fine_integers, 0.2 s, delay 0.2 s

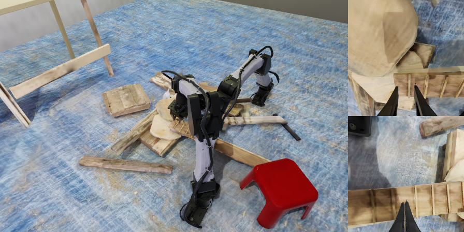R 123 152 98, 14 45 -88, 98 6 19, 0. L 278 158 115, 16 -1 -99, -98 -8 -16, 24. Camera -99 756 844, 39 -59 -70, -83 -55 0
12337,15177,9832,-19123,-21356,-6528,0,27801,15752,11509,-22325,20562,-1878,2355

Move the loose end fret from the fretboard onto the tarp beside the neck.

12751,14602,7850,-19647,-21206,-6490,0,27282,16754,9704,-22298,20612,-1193,2250
